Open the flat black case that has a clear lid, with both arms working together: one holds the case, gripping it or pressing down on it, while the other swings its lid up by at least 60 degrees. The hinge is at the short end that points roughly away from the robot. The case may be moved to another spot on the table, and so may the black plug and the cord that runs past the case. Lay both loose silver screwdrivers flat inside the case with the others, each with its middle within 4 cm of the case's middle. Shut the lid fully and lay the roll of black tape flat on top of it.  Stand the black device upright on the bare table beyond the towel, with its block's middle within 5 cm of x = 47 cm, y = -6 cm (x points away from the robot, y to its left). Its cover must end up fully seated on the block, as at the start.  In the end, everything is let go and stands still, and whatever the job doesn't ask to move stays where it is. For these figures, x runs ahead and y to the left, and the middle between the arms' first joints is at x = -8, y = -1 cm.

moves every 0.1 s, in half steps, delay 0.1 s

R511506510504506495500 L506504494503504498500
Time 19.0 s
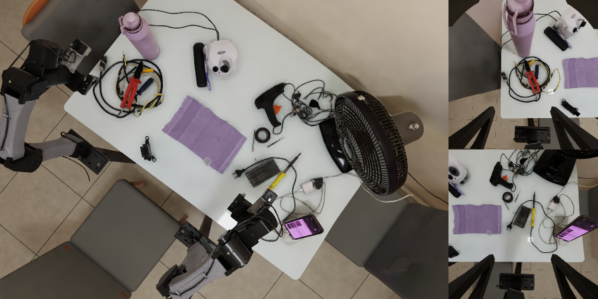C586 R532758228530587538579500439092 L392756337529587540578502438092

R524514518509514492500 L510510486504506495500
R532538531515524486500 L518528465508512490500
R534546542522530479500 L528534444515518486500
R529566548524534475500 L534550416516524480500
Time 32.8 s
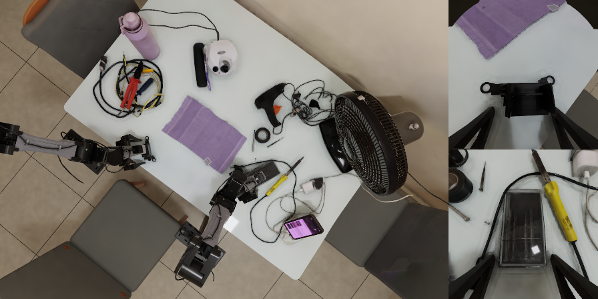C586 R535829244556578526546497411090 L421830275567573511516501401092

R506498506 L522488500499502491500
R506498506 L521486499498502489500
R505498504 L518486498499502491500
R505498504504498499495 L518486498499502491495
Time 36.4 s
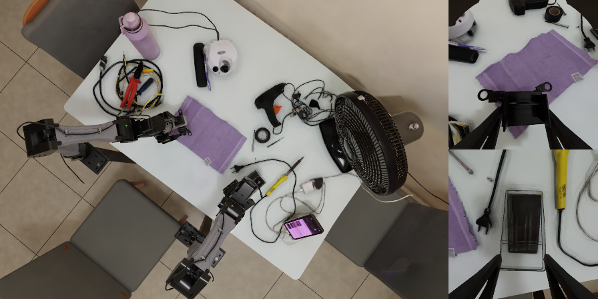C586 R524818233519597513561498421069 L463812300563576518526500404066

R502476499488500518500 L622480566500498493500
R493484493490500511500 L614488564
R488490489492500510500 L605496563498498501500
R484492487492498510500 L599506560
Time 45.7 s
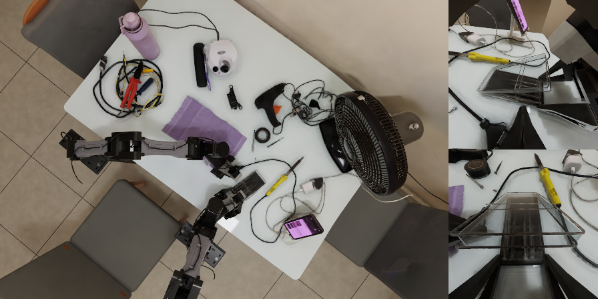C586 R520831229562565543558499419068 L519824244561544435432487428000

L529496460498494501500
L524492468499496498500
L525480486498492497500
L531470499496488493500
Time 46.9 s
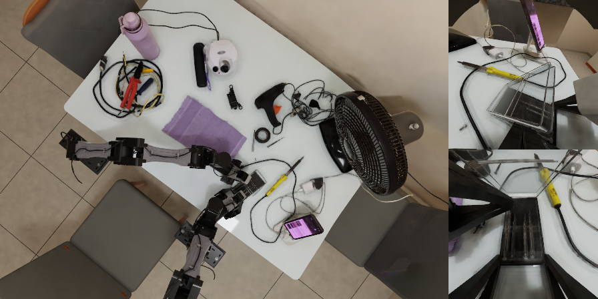C586 R520831229562565543558499419068 L531817243579536450450491414000

L572430548493458457500
L569446551494458458500
L561456546495462463500
L555456541496466464500
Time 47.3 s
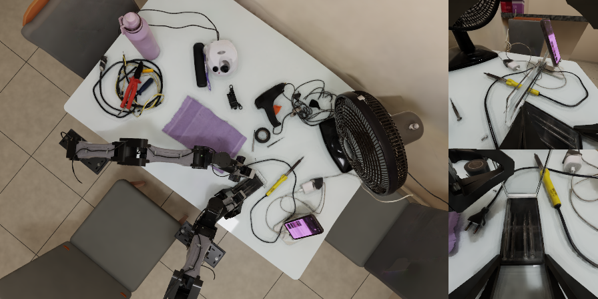C586 R520831229562565543558499419068 L539814249590524464464497407000

L542462528496474472500
L533464517496482476500
L513456508494496480500
L499444503494504483500
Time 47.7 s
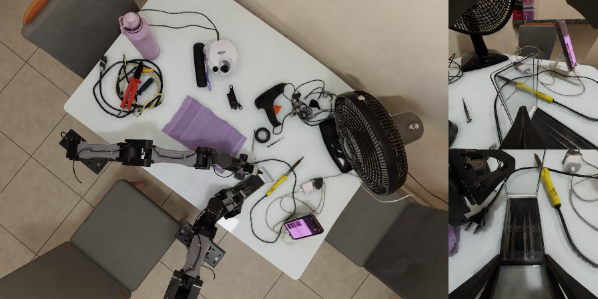C586 R520831229562565543558499419068 L544816252594519473472500404000

L470442505492516491500
L442446507493526500500
L427420524493526500500
L431378540493522493500
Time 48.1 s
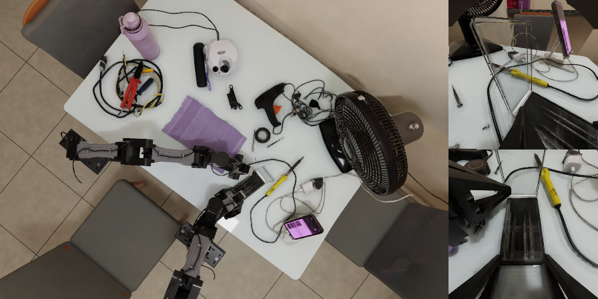C586 R520831229562565543558499419068 L536824252590527466466495406000

L453354549495512484500
L472360549499506479500
L488392529500504481500
L493426512499504484500
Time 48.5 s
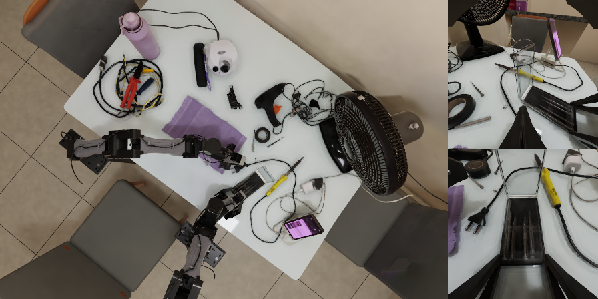C586 R520831229562565543558499419068 L529813260588527462462492408000

L497444502500504486500
L500444500500504486500
L501438502500502486500
L504436502500502486500
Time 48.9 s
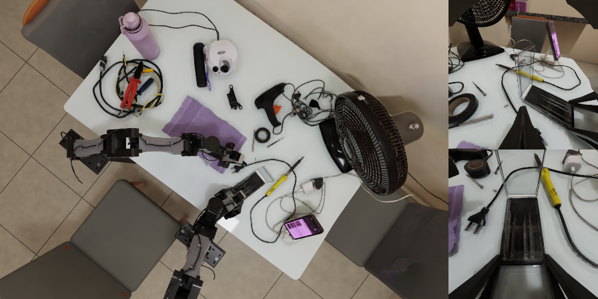C586 R520831229562565543558499419068 L528813261588528461461492408000

L504438502500502486500
L504444502500500486500
L503462505501500490500
L503484505
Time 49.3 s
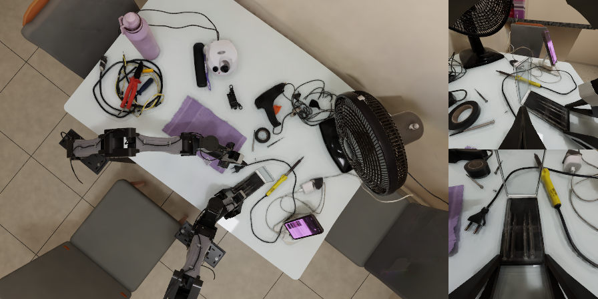C586 R520831229562565543558499419068 L528805260589523460460494409000

L501504504
L499510503
L500510500
L499510498
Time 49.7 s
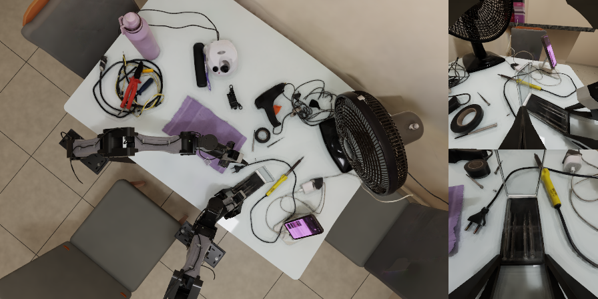C586 R520831229562565543558499419068 L528803261589521460460495408000

L499510498
L500508500
L500510500
L500508500
L500508500
L500508500
R500500500500500500518 L500508500
R500500500500500500518 L500508500
R500500500500500500511 L500508500
R500500500 L500508500
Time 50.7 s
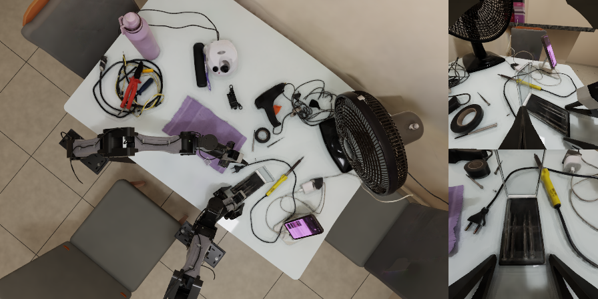C586 R520831229562565543558499419085 L528803261589521460460495408000

L500508500
L500508500
R497502495494498502500 L487492506501500497500
R493502490489496505500 L474476515501502494500
R493486500484490508495 L431462530501504494507
R494468513480484510495 L401426543501506490507
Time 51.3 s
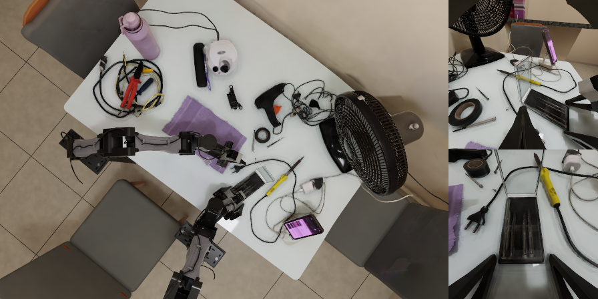C586 R520831228562566543558498419085 L525808262588525460460493409000

R492448550477470515492 L369396559502508489530
R489434579473460517492 L356382565504508488527
R482434600466450522492 L338402570506510494540
R473444606460444526492 L326432570509512503528
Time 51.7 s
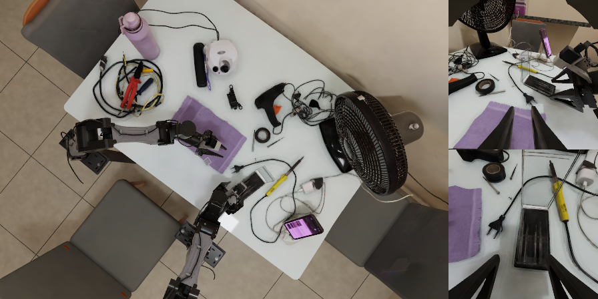C586 R519823235554571544567495426075 L506802271587529460460492409029

R468454602458442527492 L313462569509514513540
R463452601460442526492 L301482565507516522530
R461456594461444525492 L313482562504512521523
R462460589461446525492 L327482557502510518509
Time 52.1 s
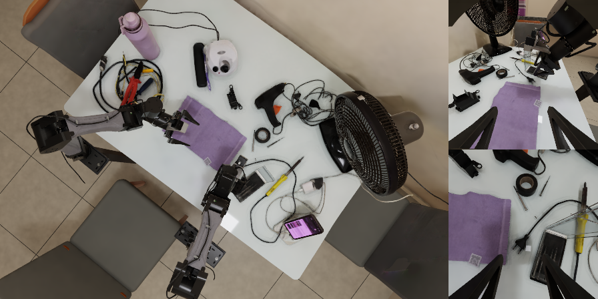C586 R518811257534584542585492448062 L475790289586532462460497408085

R480472582468448523492 L377480546502504511500
R495482577473448520492 L416482536502498506500
R526512562479450519492 L455496508
R555532552484452515492 L473506491494504506500
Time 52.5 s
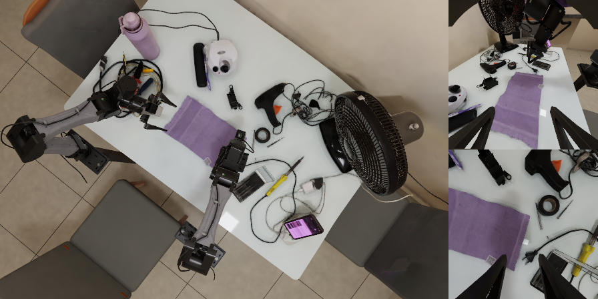C586 R518804274518591537595493470051 L457783302588535467464502407091

R579552530484462515492 L483508485493506504500
R588560521485470514492 L486508485493504504500
R570550516490480511492 L487506487493504504500
R556540513494490509492 L487506487493504504500
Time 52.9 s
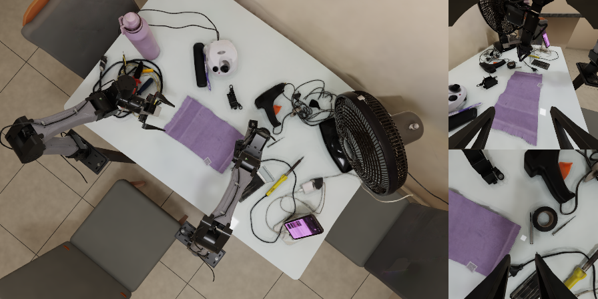C586 R532812280509594532599496484039 L456784301587536466463501407091

R529522508497494509492 L489504490495504503500
R513510508498494508492 L493500493
R502506506500494507494 L495500496
R499506503500496507500
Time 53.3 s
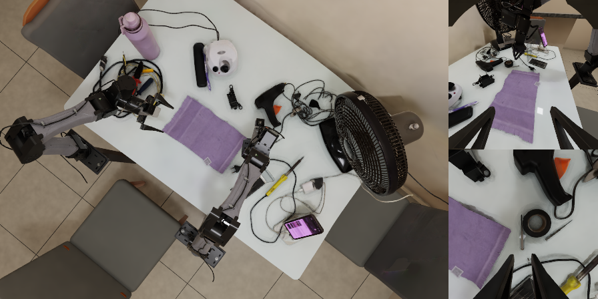C586 R537815281507595530599497487028 L455784300586536464462498408091

R501508502500498507500
R501508502500498507500
R501508502500498507500
R501506502
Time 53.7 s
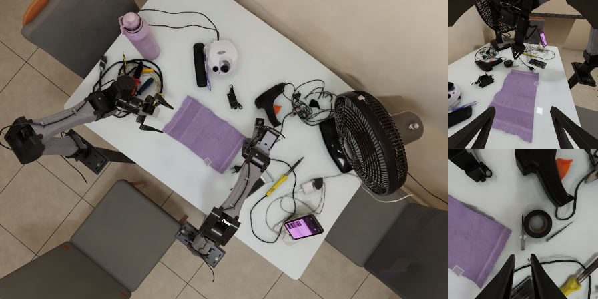C586 R537815281505595530599498488026 L455784300586536463461498408091

hold
hold
hold
hold
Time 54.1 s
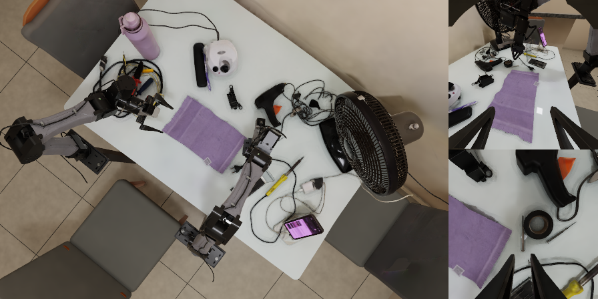C586 R537816281503595531599500488026 L455784300586536463461498408091

hold
R506510506503500498500
R509520511505500497500
R509542511507500496495
R508562512508500495495
R501576502503500498500
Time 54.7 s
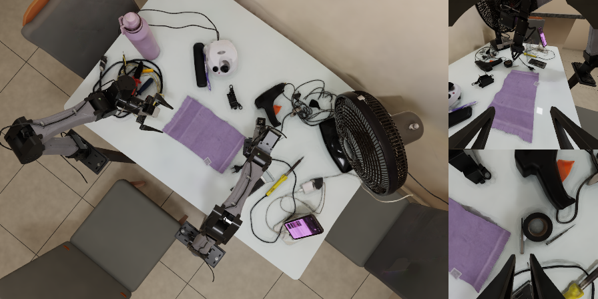C586 R537818282504595532599500488023 L455784300586536463461498408091

R499578498502500499500
R500562500502500499500
R501550497502500499500
R501536497502500499500
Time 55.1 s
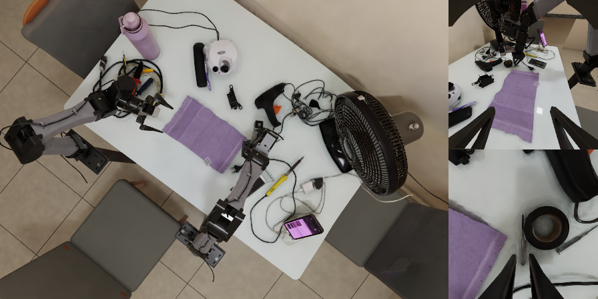C586 R536828281503595530599501488022 L455784300586536463461498408091

R498530494500500500500
R497524495
R497520495
R497518495
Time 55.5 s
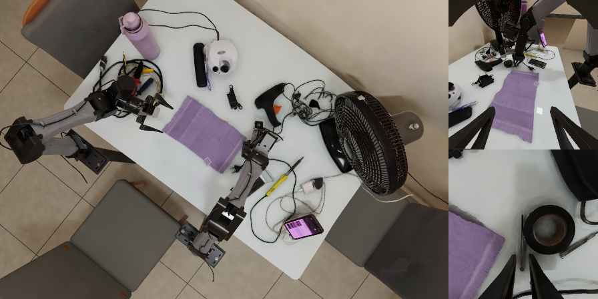C586 R537831281503595530599500489022 L455784300586536463461498408091

R497518495
R496518493500500500495
R497514495500500500495
R499508498500500500492
